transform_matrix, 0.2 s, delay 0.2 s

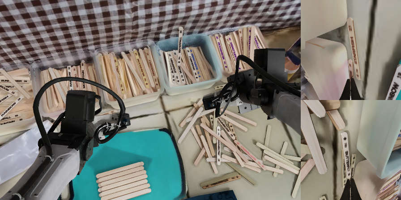R 463 -302 44, 54 6 -84, 83 11 55, 0. L 464 107 39, 58 1 -81, -81 2 -58, 0. Camera 147 6 758, 42 -10 -90, -22 -97 1
right matrix: -0.122 0.831 0.544 0.463 0.993 0.108 0.057 -0.302 -0.011 0.546 -0.837 0.044; gripper: 0.000
left matrix: -0.012 -0.814 0.581 0.464 -1.000 0.025 0.014 0.107 -0.026 -0.580 -0.814 0.039; gripper: 0.000

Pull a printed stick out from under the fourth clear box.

right matrix: -0.099 0.779 0.619 0.500 0.995 0.076 0.064 -0.308 0.002 0.622 -0.783 0.055
left matrix: -0.048 -0.759 0.649 0.490 -0.999 0.043 -0.023 0.120 -0.010 -0.649 -0.760 0.057
